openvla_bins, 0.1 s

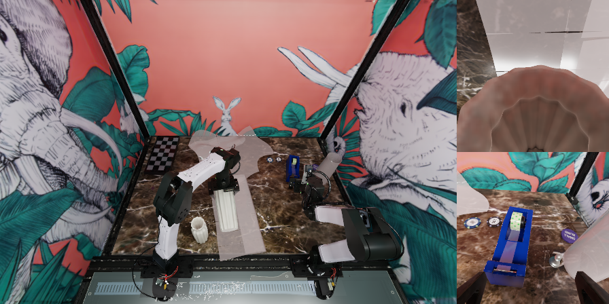R 374 126 935, 18 -46 87, 98 4 -18, 97. L -20 198 866, 4 74 67, 99 -13 9, 88. Camera 882, 2 -65 -76

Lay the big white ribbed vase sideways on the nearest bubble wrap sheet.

128 128 128 128 128 128 254 128 128 128 128 128 127 123
